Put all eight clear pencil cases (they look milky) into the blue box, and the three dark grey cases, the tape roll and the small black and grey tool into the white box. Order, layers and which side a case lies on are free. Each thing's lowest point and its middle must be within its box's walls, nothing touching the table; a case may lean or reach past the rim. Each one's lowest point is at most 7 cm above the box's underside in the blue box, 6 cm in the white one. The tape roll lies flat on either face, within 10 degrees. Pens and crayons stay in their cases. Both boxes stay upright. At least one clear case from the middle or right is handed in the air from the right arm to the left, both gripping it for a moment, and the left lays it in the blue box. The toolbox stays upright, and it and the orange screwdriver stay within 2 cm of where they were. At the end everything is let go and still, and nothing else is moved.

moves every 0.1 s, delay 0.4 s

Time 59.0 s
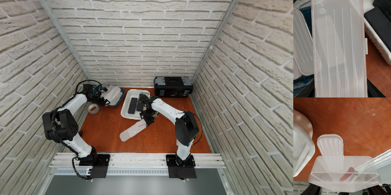C552 R502673319475594477555494417068 L412668376532580551584501446079

R498486503504500503490 L474525535510492502490
R499494501 L483519525509495502490
L489515518509497502490
R500503499 L490504513508497502490
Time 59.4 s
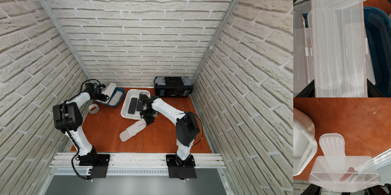C552 R502670320472594480553498416068 L400680394521577561593503465079

R500503499 L491500510506497502490
R500503499 L492498508505497501490
R500503499 L492498507504498501490
R500503499 L492498506503498501490
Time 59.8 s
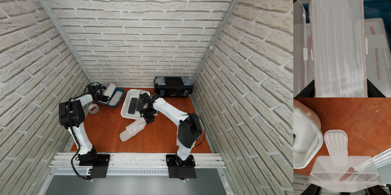C552 R501668320470594482553501415068 L398687398519575564594505467079

R500502499 L492497506503498501490
R500502500 L493497505503498501490
R500502500 L494497504502498501490
R501502500 L495497503
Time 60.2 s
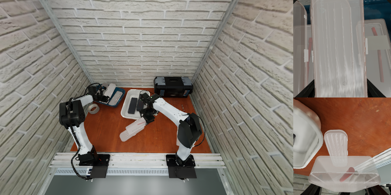C552 R501668320470594482553501415068 L398687399519573565594506467079

R501502500 L497497502
R500502500 L499497502
R501502500 L500497502
R501502500 L500497501
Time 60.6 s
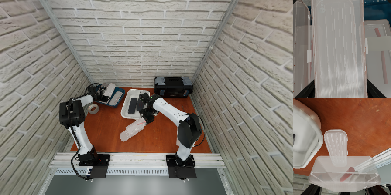C552 R501668320470594482554501416068 L396688400517573567595507468079

R501502500 L501497501
R500502500 L501497501
R500502500 L501497501
L500497501
L501498501
L501498501
L500498501
